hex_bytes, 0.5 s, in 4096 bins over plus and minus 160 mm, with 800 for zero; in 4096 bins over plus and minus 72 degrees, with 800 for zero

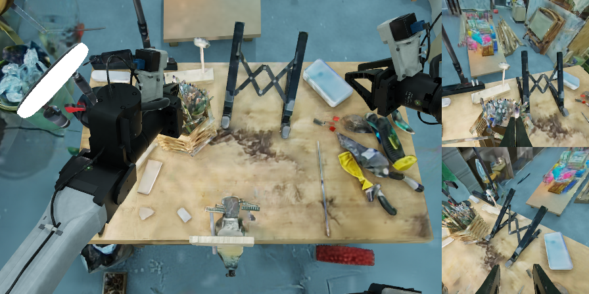R 243 561 361, -60 50 62, 78 19 60, 36. L -84 581 341, 36 41 84, 93 -15 -33, 3. Camera 816, 0 93 37, 100 0 0

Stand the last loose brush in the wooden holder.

8008008008008008009BC7FB80280280080A805D8C
